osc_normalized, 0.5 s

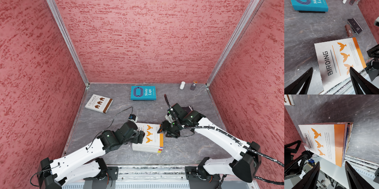R 176 -62 173, -1 51 -86, -14 -85 -51, 58. L 183 92 169, 51 -44 -74, -33 -89 30, 88. Camera -139 71 925, 63 -1 -77, 0 -100 1

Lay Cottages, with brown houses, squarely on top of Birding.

[0.001, -0.002, -0.001, -0.002, -0.002, 0.001, -0.25, 0.007, 0.003, 0.008, 0.000, -0.008, 0.007, -0.90]
